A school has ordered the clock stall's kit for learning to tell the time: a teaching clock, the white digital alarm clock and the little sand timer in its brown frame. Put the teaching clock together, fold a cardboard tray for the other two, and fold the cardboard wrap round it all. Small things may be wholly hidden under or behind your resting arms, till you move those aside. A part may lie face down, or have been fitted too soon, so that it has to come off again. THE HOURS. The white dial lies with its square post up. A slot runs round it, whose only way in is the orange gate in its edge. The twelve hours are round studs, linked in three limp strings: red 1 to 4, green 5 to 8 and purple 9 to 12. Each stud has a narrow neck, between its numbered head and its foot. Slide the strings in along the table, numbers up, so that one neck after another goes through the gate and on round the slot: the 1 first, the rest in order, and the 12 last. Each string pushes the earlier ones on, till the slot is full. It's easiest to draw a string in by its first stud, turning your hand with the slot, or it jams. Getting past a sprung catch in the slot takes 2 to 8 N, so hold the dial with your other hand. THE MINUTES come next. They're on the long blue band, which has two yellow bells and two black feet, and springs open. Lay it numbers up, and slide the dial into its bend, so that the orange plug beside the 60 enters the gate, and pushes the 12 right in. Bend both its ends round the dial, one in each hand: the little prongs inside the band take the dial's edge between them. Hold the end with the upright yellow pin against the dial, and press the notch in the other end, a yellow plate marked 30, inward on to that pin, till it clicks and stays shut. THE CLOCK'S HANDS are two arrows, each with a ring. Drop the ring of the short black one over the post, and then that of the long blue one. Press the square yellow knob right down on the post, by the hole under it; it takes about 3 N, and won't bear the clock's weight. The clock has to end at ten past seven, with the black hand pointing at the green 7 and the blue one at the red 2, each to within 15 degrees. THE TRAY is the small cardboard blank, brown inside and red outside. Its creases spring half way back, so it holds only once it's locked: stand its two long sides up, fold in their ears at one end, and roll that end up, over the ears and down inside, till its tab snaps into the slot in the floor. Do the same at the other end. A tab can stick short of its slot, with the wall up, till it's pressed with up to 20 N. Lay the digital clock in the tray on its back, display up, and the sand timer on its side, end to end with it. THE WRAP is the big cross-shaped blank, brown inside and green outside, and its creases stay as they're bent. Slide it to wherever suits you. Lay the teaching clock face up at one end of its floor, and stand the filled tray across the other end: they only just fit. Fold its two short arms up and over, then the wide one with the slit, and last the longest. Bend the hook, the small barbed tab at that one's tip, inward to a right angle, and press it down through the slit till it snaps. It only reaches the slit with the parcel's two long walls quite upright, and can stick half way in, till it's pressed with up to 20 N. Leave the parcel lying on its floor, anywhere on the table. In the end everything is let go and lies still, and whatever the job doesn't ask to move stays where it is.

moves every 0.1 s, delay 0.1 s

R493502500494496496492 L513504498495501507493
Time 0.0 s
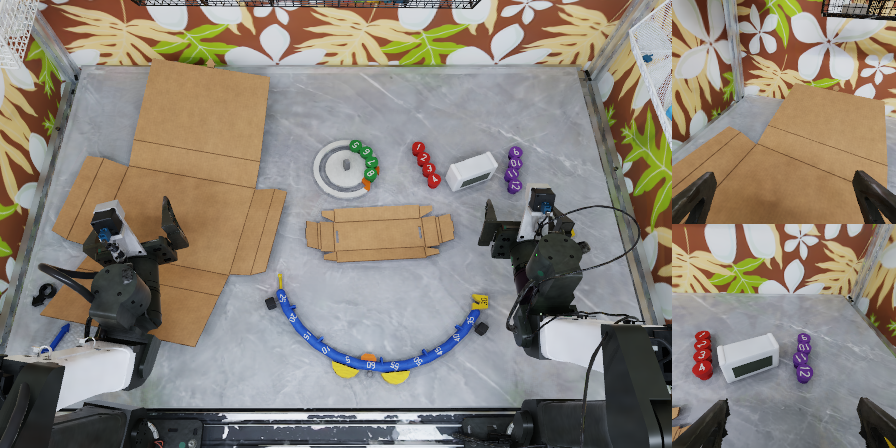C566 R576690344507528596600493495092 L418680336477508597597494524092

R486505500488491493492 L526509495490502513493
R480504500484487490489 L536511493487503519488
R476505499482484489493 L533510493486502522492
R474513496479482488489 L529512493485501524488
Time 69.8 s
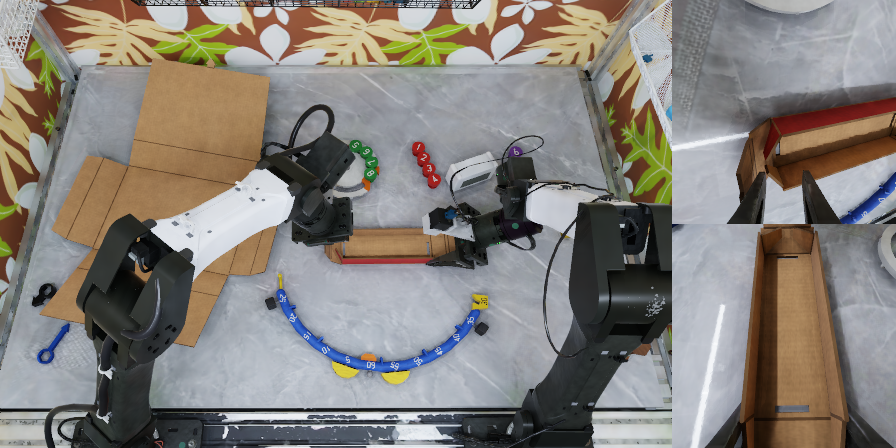C566 R540713332425566499498500600060 L501704332533594504594467500022

R504506499501500496500 L507515497497499500500
R504506500501500496500 L506515497497499500500
R504507499501500496500 L505513496497500500500
R504506499501500496500 L503508498
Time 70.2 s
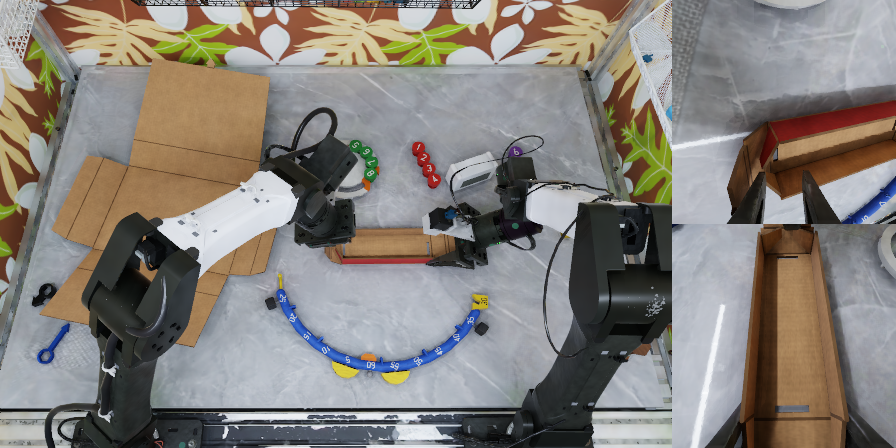C566 R540713332425566499498500600060 L502707331534594502594466501022

R504506499501500496500 L501505499
R504507499501500496500 L500505499
R504507499501500496500 L499505499
R504506499501500496500 L499505499
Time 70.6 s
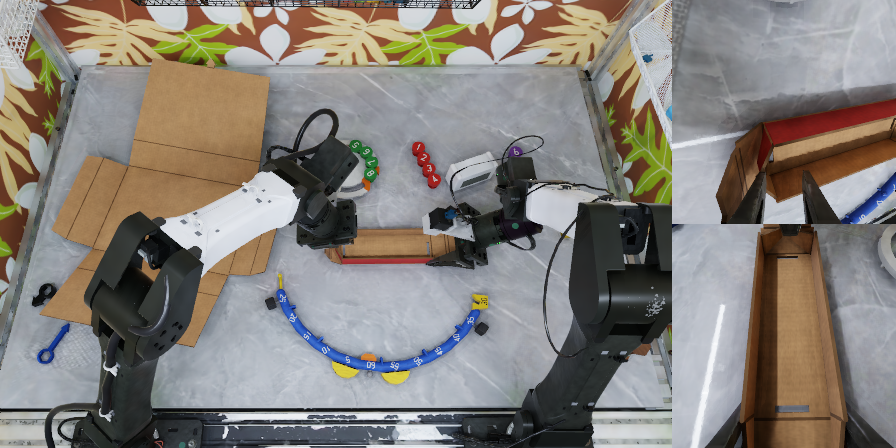C566 R540713332425566499498500600060 L503707331535594501594465501022

R504506499501500496500 L498504500
R504507499501500496500 L498503500
R504506499501500496500 L498496501
R504506500501500496500 L499492502
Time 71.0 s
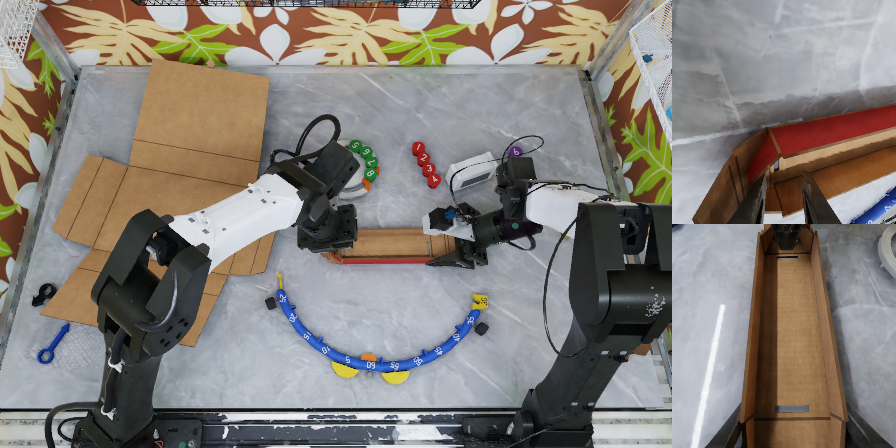C566 R540713332425566499498500600060 L503710330533594500594467502022

R504506499501500496500 L500492502
R504506499501500496500 L500492502
R504507499501500496500 L500492501
R504506499501500496500 L500492501
R504506499501500496500 L502491501501500500492
R504507499501500496500 L505490501501500502492
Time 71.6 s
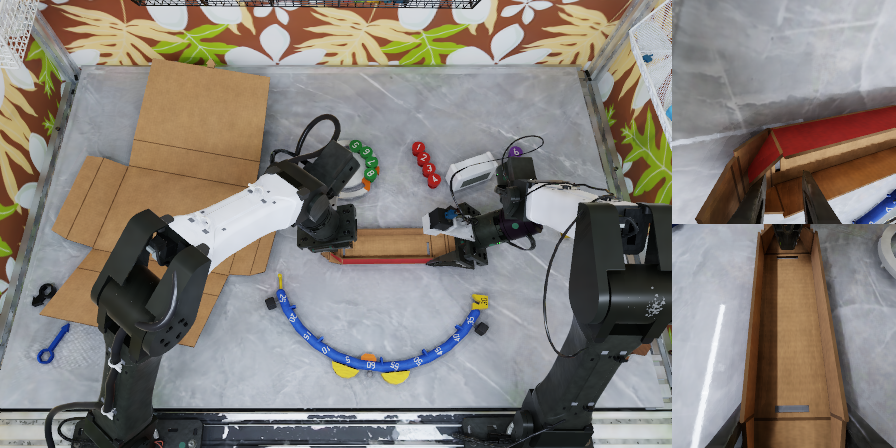C566 R540713332425566499498500600060 L502710330532595500595468502017

R504507499501500496500 L505484501501500503481
R504506499501500496500 L506478502501500503485
R504506499501500496500 L499477500
R504506499501500496500 L491479499
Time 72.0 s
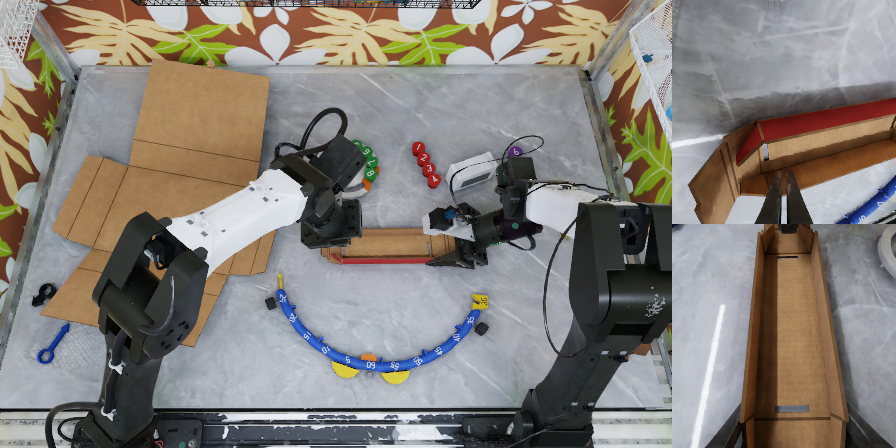C566 R540713332425566499498500600060 L504704331531595501595469501000

R504506499501500496500 L484481498498499500500
R504507499501500496500 L482480499499499497500
R504507499501500496500 L486484501500499496500
R504506499501500496500 L491491500
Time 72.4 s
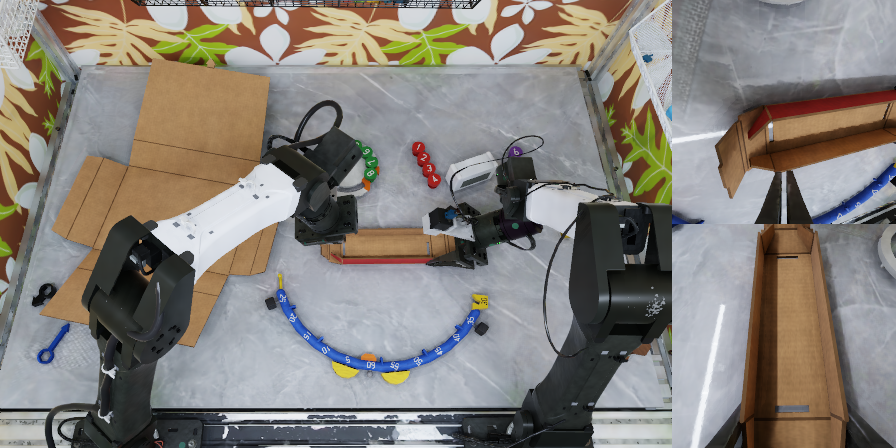C566 R540713332425566499498500600060 L499699331532595502595468503000

R504506499501500496500 L498498499
R504506499501500496500 L501501497
R504506499501500496500 L500501498
R504507499501500496500 L500501498
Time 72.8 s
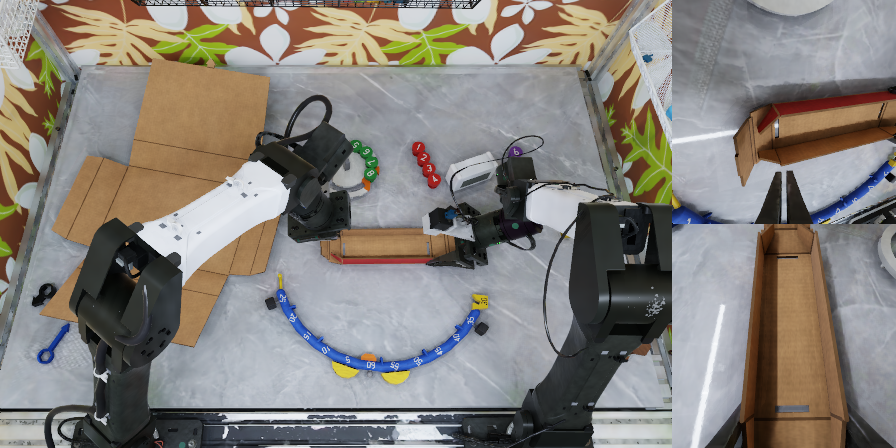C566 R540713332425566499498500600060 L499698331532595502595468503000

R504506499501500496500 L500501498
R504506499501500496500 L499502499
R504506499501500496500 L499502499
R504506499501500496500
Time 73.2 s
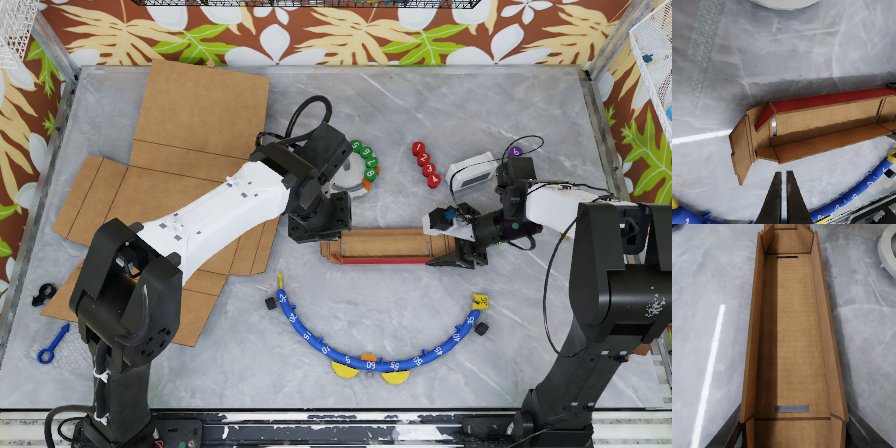C566 R540713332425566499498500600060 L500698330533594501594467502000

R504507499501500496500
R504507499501500496500
R504507499501500496500
R504507499501500496500 L499501500503507502514
R504507499501500496500 L499502500505515504508
R504506499501500496500 L498503500507520506510
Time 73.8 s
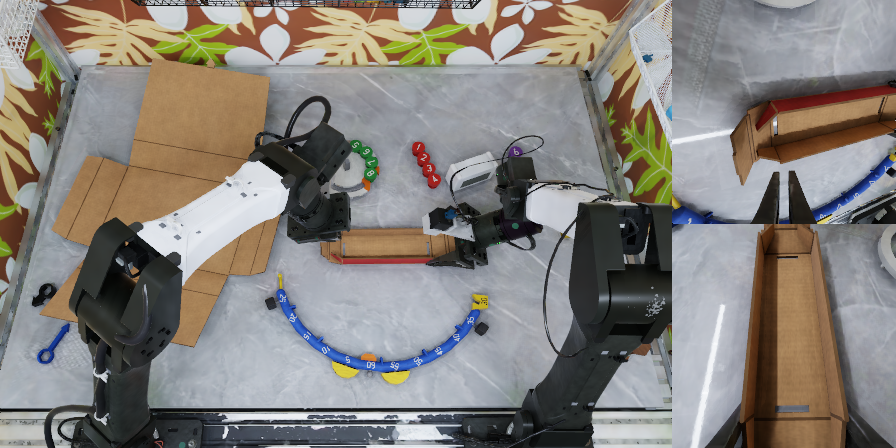C566 R540713332425566499498500600060 L499698330533594500594467497010

R504506499501500496500 L499503502509523507500
R504507499501500496500 L501503503509525507511
R504506499501500496500 L501506504509526507508
R504506499501500496500 L502508502508527508511
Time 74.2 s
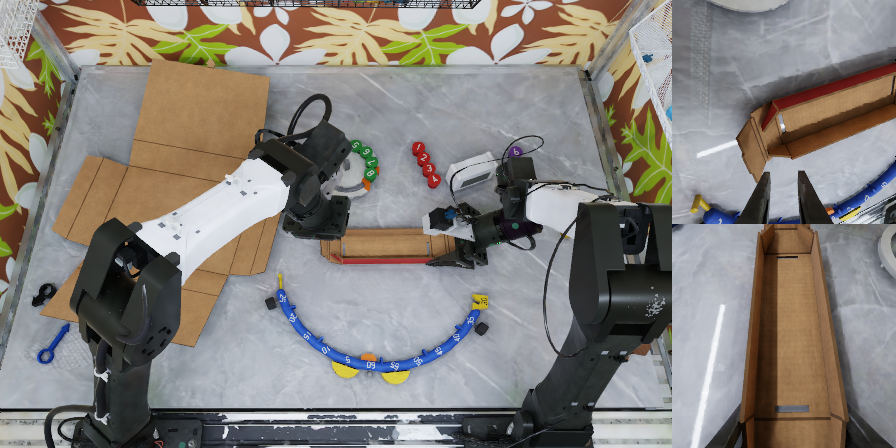C566 R540713332425566499498500600060 L497698330529596501593473474019

R504506499501500496500 L501509501508527508507
R504507499501500496500 L502508501508528508511
R504507499501500496500 L502507501507528508508
R504506499501500496500 L502507502507528508511
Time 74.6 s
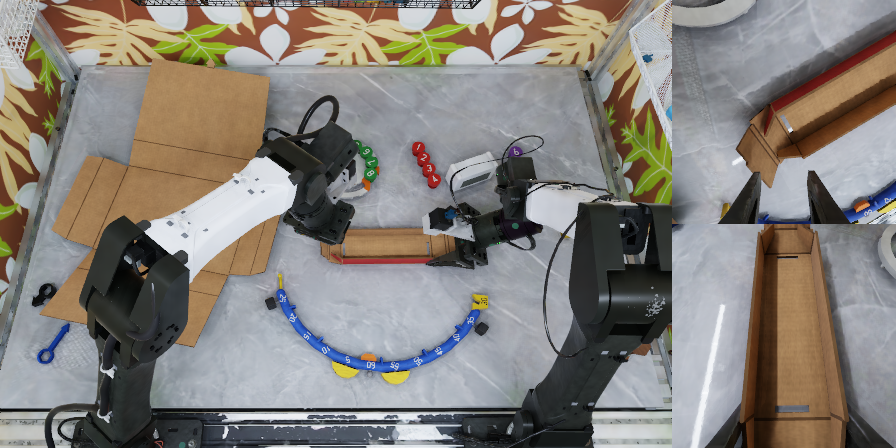C566 R540713332425566499498500600060 L497699330523597501583481447034

R504507499501500496500 L502507501507528508507
R504507499501500496500 L501508500506528509511
R504506499501500496500 L501508501505528509508
R504506499501500496500 L502508502505528508511
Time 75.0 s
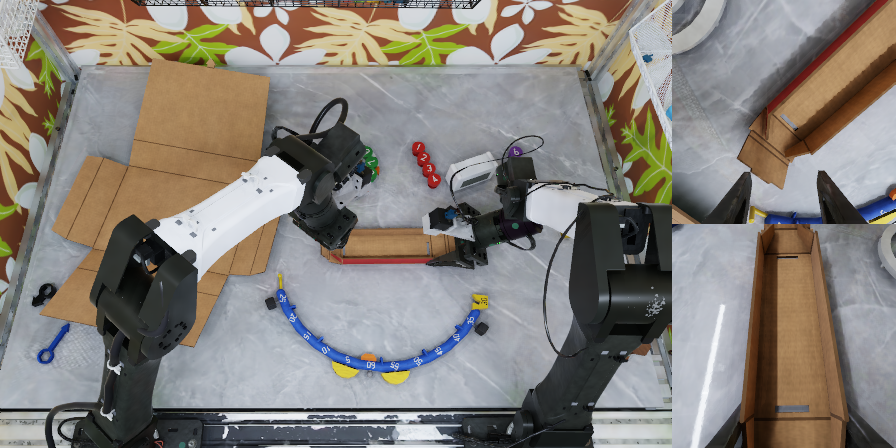C566 R540713332425566499498500600060 L496700330517598501569488429046

R504507499501500496500 L501508501505528508507
R504507499501500496500 L500508500504528508510
R504506499501500496500 L501507500504528508507
R504506499501500496500 L502507500503528508511
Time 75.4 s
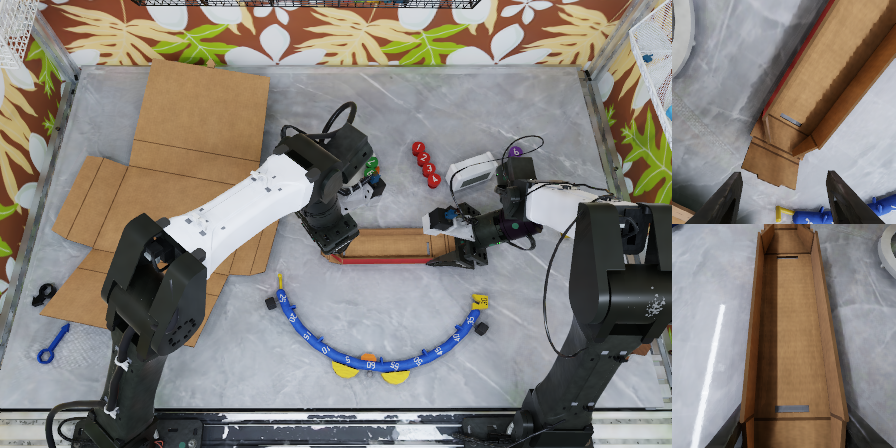C566 R540713332425566499498500600060 L496700331512599501549495413059

R504506499501500496500 L502508500503528508508
R504506499501500496500 L501508500502528508511
R504506499501500496500 L501508500502528509508
R504506500501500496500 L500511499501527509505
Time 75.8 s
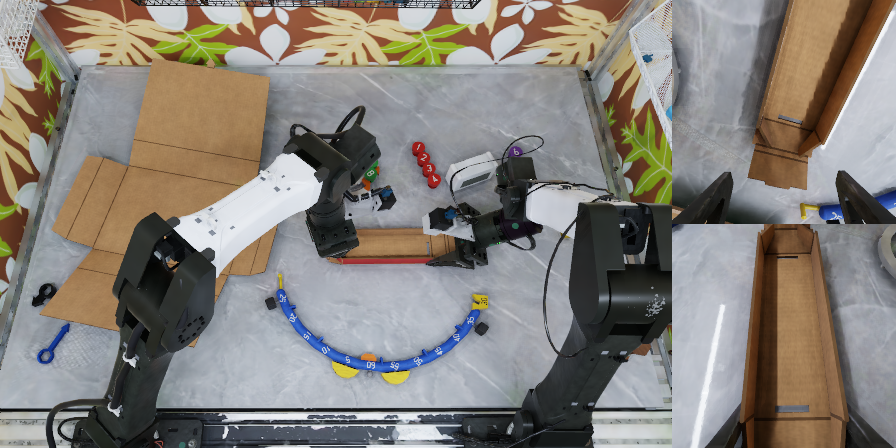C566 R540713332425566499498500600060 L496701331507600501525499403073

R504507499501500496500 L500514499501527508500
R504506499501500496500 L500520498500519506500
R504507499501500496500 L501524499500512505500
R504506499501500496500 L502525499500507503500
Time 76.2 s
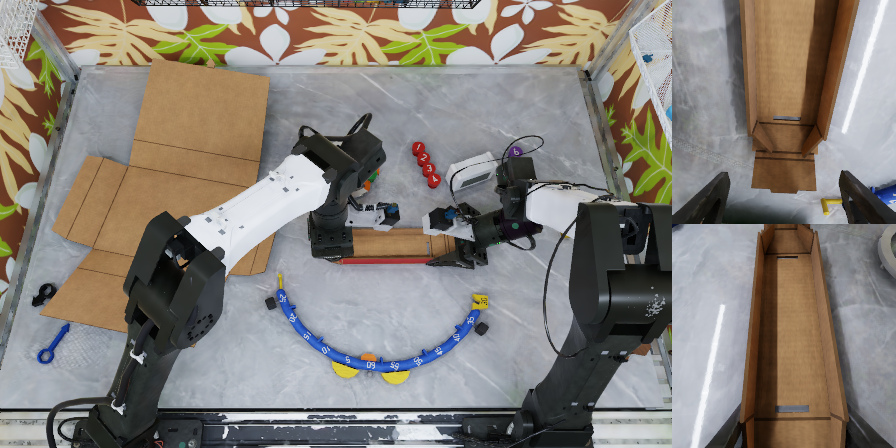C566 R540713332425566499498500600060 L495704331502600501505500400073

R504506499501500496500 L502526499500504503500
R504506499501500496500 L503522500500503502500
R504506499501500496500 L505518501
R504506499501500496500 L505514501
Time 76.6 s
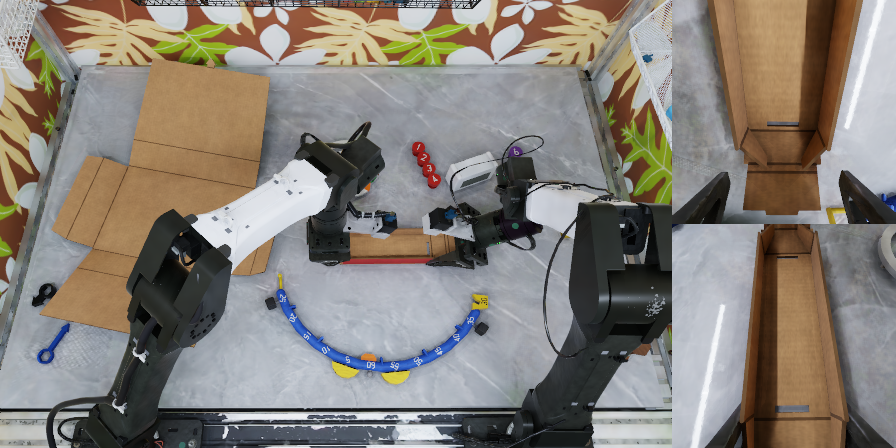C566 R540713332425566499498500600060 L494708331501600500503500400073

R504507499501500496500 L504512500
R504507499501500496500 L503512499
R504507499501500496500 L503512499
R504506499501500496500 L503512499500501502484
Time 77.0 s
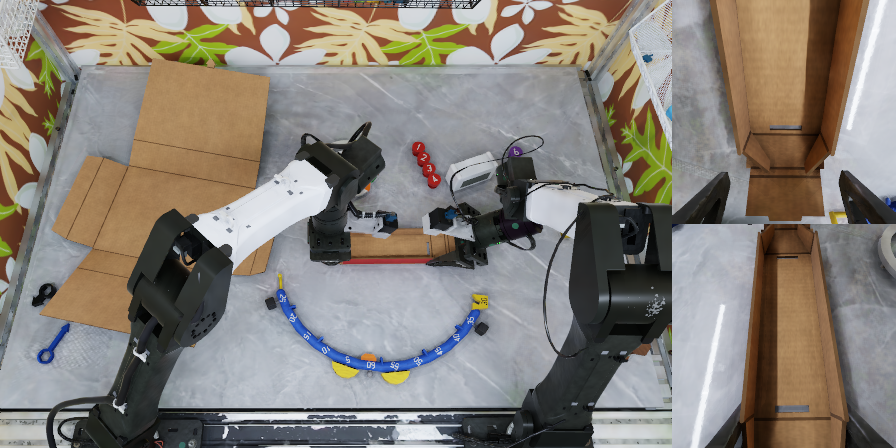C566 R540713332425566499498500600060 L495708331501600501502501400073

R504507499501500496500 L502510498500500502484
R504506499501500496500 L502505499500500501491
R504507499501500496500 L501502499
R504507499501500496500 L501501499
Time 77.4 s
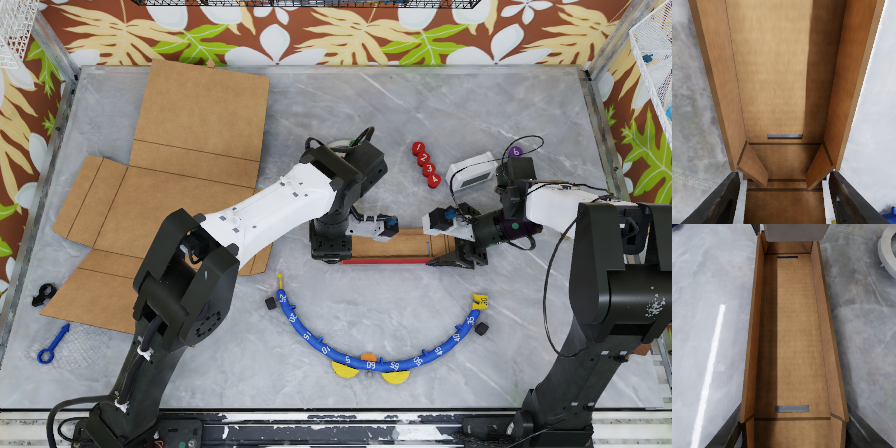C566 R540713332425566499498500600060 L495710331500600501502501400059

R504506499501500496500 L501501499
R504506500501500496500 L502501499500500500464
R504507499501500496500 L502501499500500500464
R504507499501499496500 L504501499500500500472
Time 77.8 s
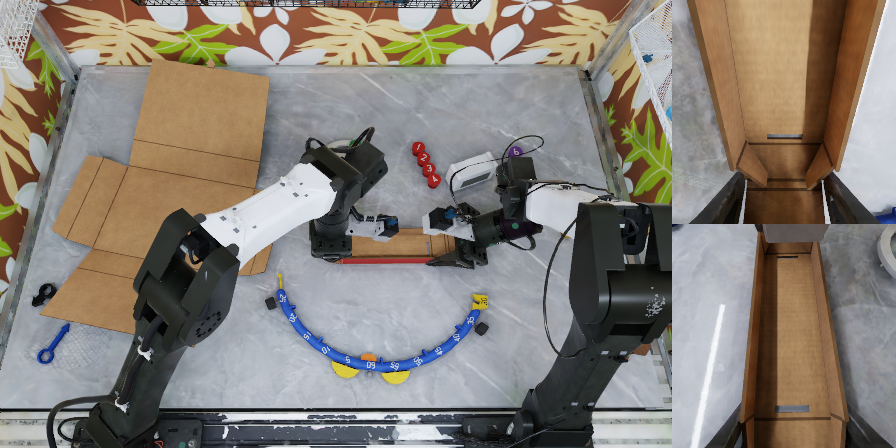C566 R540713332425566499498500600060 L495711331499600501502501400052

R504506499501499496500 L507500499500500499472
R504506499501499496500 L508500499500500499472
R504507499501499496500 L500500500500500500490
R504507499501499496500 L500500500
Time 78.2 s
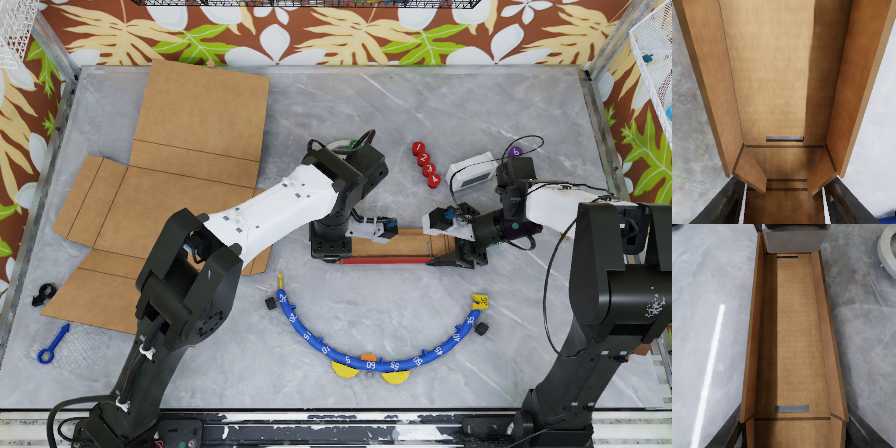C566 R540713332425566499498500600060 L494712331497600501502501400052

R504506499501500496500
R504506499501500496500
R504507499501500496500 L501497500
R504507499501500496500 L501497500
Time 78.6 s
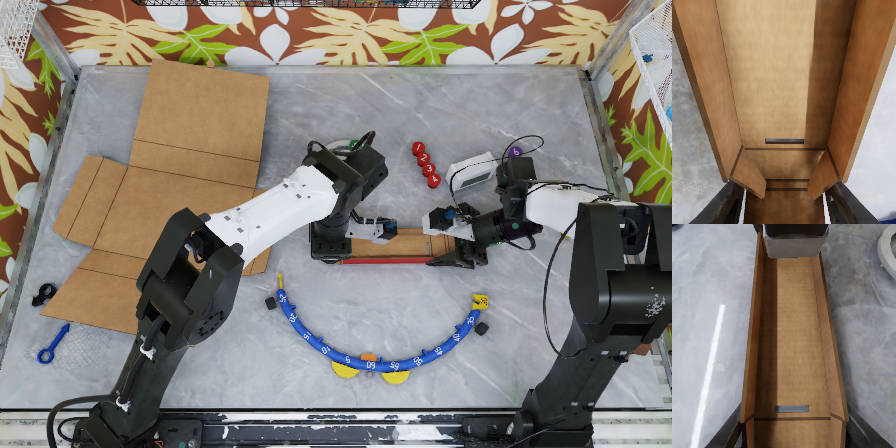C566 R540713332425566499498499600060 L494712331497600501502501400052

R504507499501500496500 L501497500
R504506499501500496500 L502496499
R504506499501500496500 L503495498499500496490
R504507499501500496500 L503495498499500496490
R504507499501500496500 L504494498499500496490
R504507499501500496500 L506492498499500497490
R504507499501500496500 L507491498499500497490
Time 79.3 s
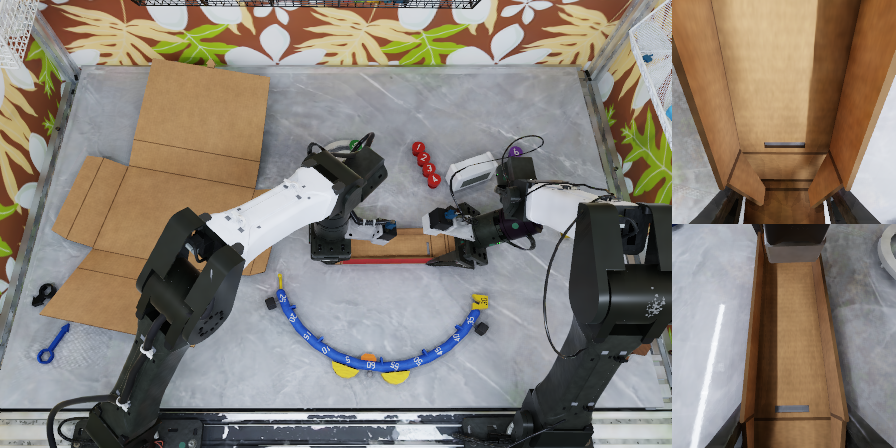C566 R540713332425566499498499600060 L494713331497600501502501400052

R504507499501500496500 L508491498499500497490
R504507499501500496500 L510491499500500496490
R504506499501500496500 L510491499500500496490
R504507499501500496500 L510491499500500496490
R504507499501500496500 L507490499499500497504
R504507499501500496500 L505490499499500497500
R504506499501500496500 L506483499499500496514
R504506499501500496500 L506477499500500496510
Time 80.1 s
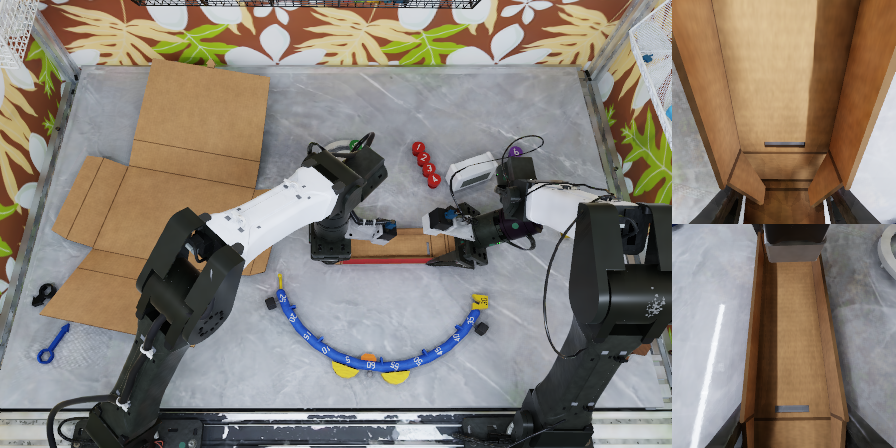C566 R540713332425566499498499600060 L494713331498600501502501400056

R504507499501500496500 L506468500500500497506
R504507499501500496500 L502461501
R504506499501500496500 L498456501
R504507499501500496500 L494457499
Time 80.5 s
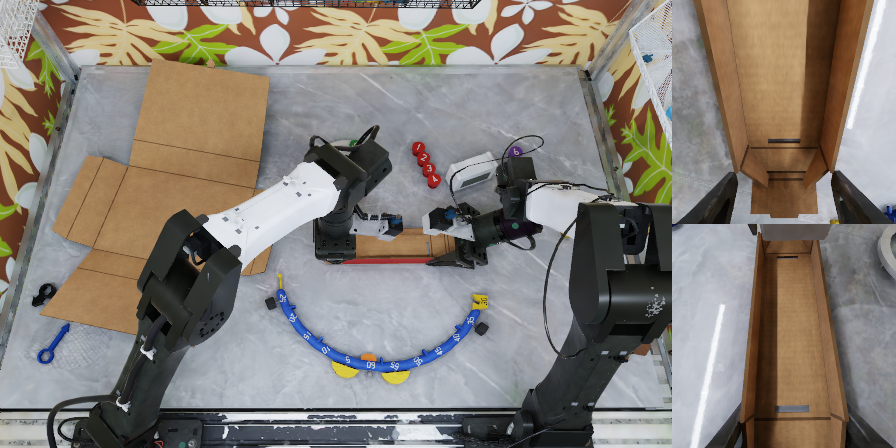C566 R540713332425566499498500600060 L497706332501600501501501400063

R504506499501500496500 L489465497500492497500
R504507499501500496500 L487470498500484494500
R504507499501499496500 L485475499500478491494
R504507499501499496500 L486479503500473489494
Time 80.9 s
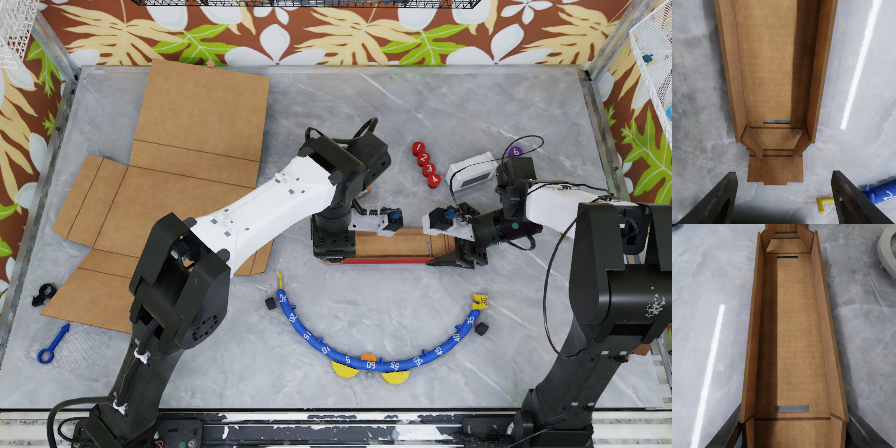C566 R540713332425566499498500600060 L495702328503600498509498400060

R504507499501499496500 L488483507500471488488
R504506499501500496500 L491484508500471488491
R504506499501500496500 L493484508500471487486
R504506499501499496500 L493483508500471487490
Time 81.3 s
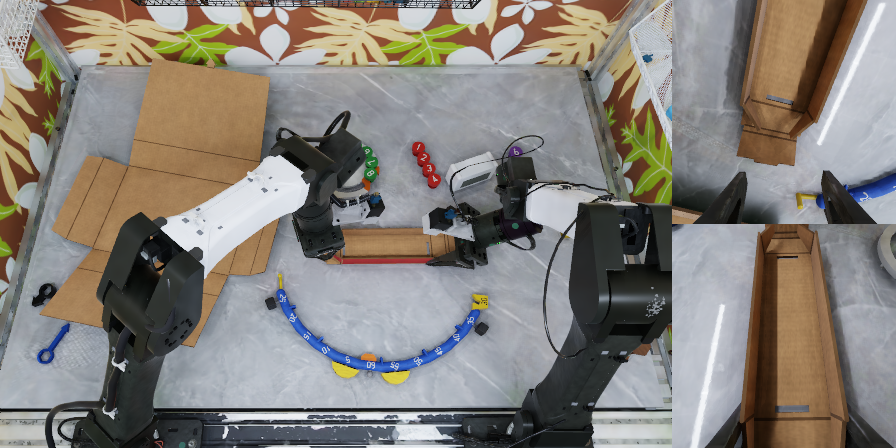C566 R540713332425566499498500600060 L490702328513599496537492408042

R504507499501499496500 L493483509499471487486
R504506499501500496500 L493483510499471487491
R504506499501499496500 L493485509498471487486
R504507499501499496500 L493486508497471487490
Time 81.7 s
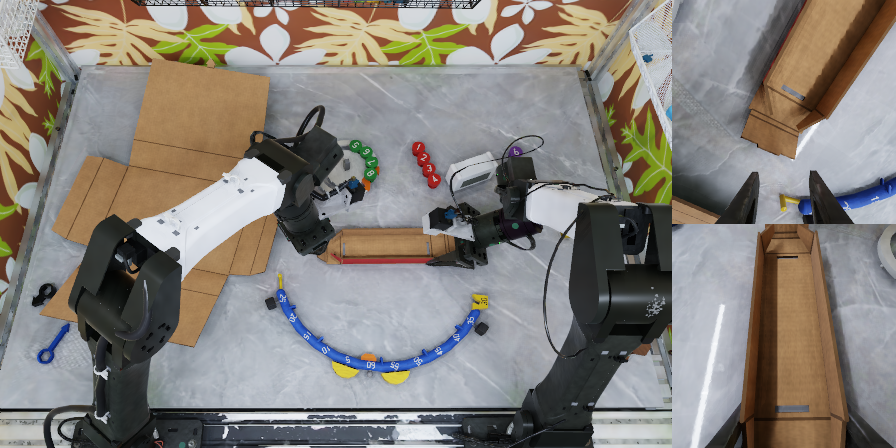C566 R540713332425566499498500600060 L488702328521598496557485419027

R504507499501499496500 L493486509496471487486
R504506499501500496500 L494486510496471487491
R504506499501500496500 L494487509496472487489
R504507499501499496500 L494488509495472487493
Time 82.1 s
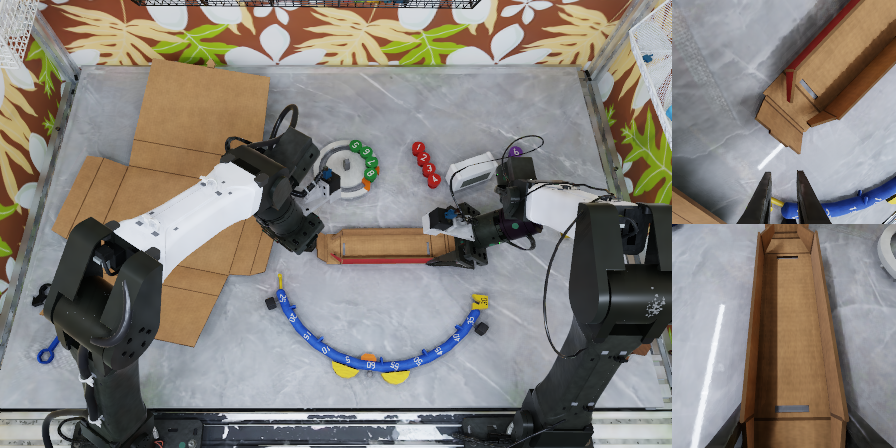C566 R540713332425566499498500600060 L485703327531595496574473439010

R504507499501499496500 L495489509494473487500
R504506499501499496500 L496490511494473486500
R504506499501500496500 L497492510493473487500
R504507499501499496500 L499492510493473487500
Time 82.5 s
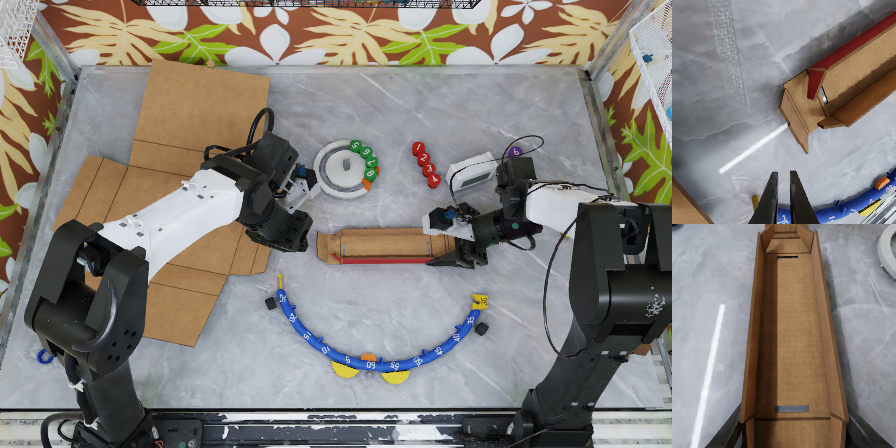C566 R540713332425566499498500600060 L483705327541591496584461462005

R504507499501499496500 L501492511492474487500
R504506499501499496500 L503492511492474487500
R504506499501499496500 L503493512494479489500
R504506499501499496500 L504493511497484491500
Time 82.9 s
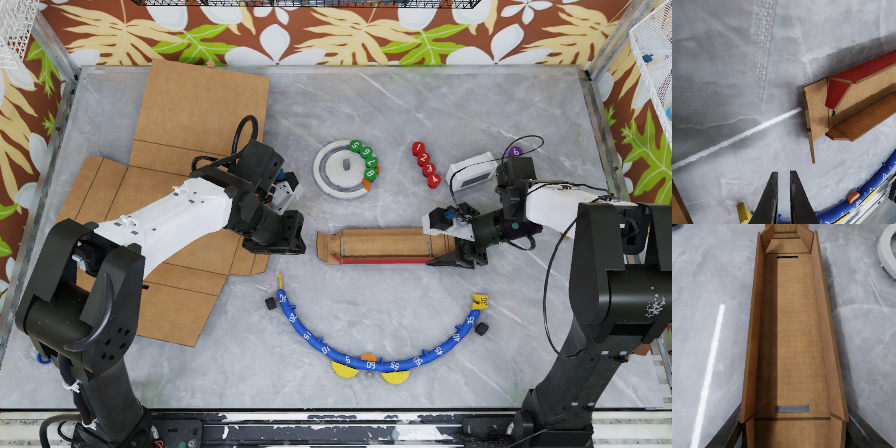C566 R540713332425566499498500600060 L483707327550586496586449489005

R504506499501500496500 L504493512499488493500
R504507499501500496500 L503495511500490494500
R504506499501499496500 L501497510500491495500
R504507499501499496500 L500499509499492495500
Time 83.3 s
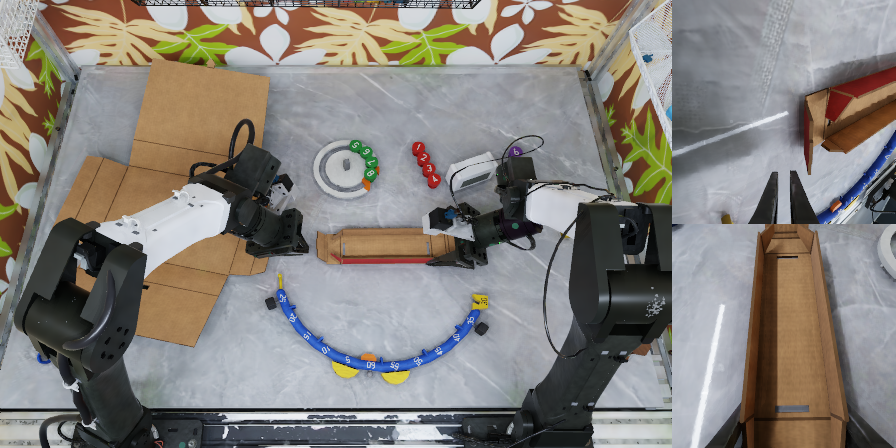C566 R540713332425566499498500600060 L485708327554584498584446496005

R504506499501499496500 L499497509500494497500
R504506499501499496500 L499496510501495498500
R504506499501500496500 L498496508501496498500
R504507499501499496500 L497497507501497499500
